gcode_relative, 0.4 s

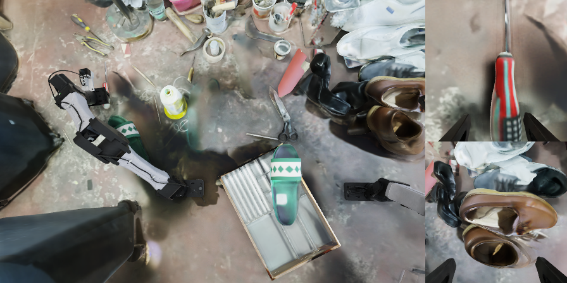R 281 -421 314, 47 1 -88, 2 -100 0, 92. L 390 737 45, 35 6 -93, 15 -99 -1, 62. Camera 71 157 1011, 12 9 -99, 1 -100 -9

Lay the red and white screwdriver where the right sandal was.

T2 G91 G1 X-0.3 Y-0.4 Z-2.0 A-0.1 B-0.1 C0.0 S61.6
